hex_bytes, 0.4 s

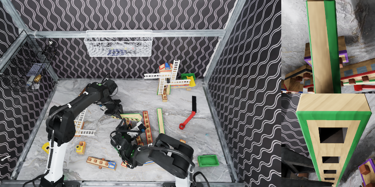R -89 797 413, -4 22 98, 49 86 -17, 57. L -125 816 474, 49 85 -17, 40 -5 91, 22. Camera 914, -1 79 62, 100 1 0

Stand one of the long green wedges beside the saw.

7F9801882800800800632800800800800800800FFF
